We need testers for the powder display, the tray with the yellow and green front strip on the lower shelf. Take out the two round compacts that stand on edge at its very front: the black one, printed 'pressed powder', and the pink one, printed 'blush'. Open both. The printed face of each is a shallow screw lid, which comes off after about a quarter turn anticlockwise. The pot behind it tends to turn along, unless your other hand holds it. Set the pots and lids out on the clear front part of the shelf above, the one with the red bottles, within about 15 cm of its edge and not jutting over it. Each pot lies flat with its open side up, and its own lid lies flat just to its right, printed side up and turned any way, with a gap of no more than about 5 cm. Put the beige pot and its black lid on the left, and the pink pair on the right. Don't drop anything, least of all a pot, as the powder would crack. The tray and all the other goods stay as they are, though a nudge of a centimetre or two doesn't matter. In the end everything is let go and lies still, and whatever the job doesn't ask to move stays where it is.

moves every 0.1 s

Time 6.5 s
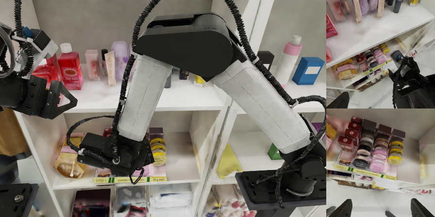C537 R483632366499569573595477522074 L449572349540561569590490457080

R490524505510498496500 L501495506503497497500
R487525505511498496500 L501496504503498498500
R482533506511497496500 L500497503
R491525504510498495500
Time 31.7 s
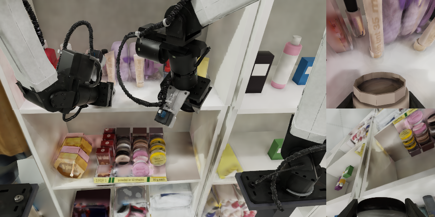C537 R521589369519594529415501552059 L459599400518547586598499480061

L499506503
L499507503
L499506503
L500502502
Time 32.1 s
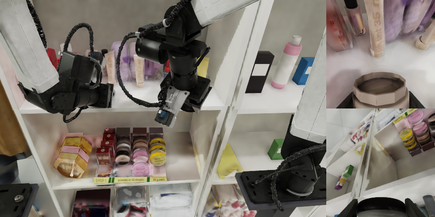C537 R521589369519594529415501552059 L459600401518548586598500480061

hold
hold
hold
hold
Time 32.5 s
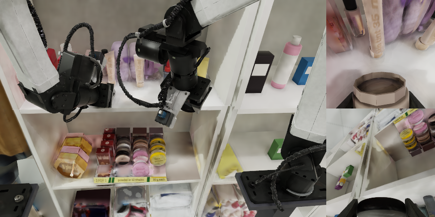C537 R521589369519594529415501552059 L459600401518547586598500479061

L499507497499500500514
L499512495
L499513495499500500494
L498514492499500501492
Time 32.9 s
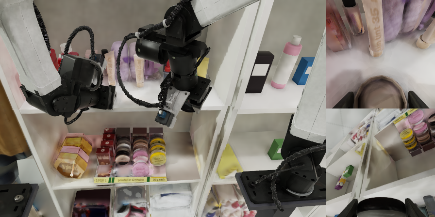C537 R521589369519594529415501552059 L459602401518547587598500479065

L497513490499500501493
L497514488
L495514487497500501500
L494516486496500502500
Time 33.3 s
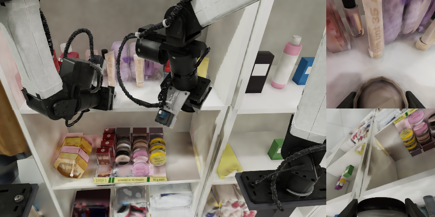C537 R521589369519594529415502552059 L460602402519544588598499479061

L493519484495499502500
L494520483495500503500
L493520483494499503500
L492521482493499504500
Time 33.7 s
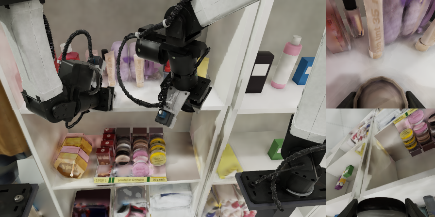C537 R521589369519594529415502552059 L460602402520542589598498479061

L492521482493499504500
L493521482493500504500
L493521483493500504500
L493521483492500504500
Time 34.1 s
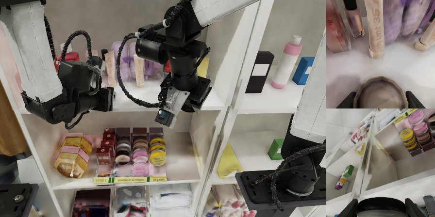C537 R521589369519594529415502552059 L459602401520541589598498479061

L493521483492500504500
L493521483492499504500
L494521484492499504500
L495520486492500504500
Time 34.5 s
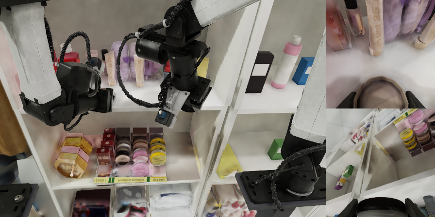C537 R521589369519594529415502552059 L459602400520541589598498479061

L495520488492500504500
L495520489492500504500
L495519490492500504500
L495519490492500504500
L497509495492500504519
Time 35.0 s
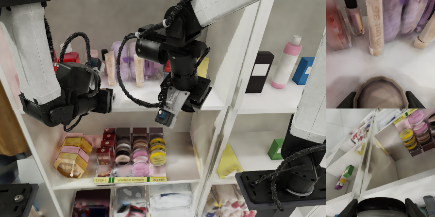C537 R521589369519594529415502552059 L459602400520541589598498479061

L500498501493500504519
L500494504495499502510
L500494505496499501500
L497488493
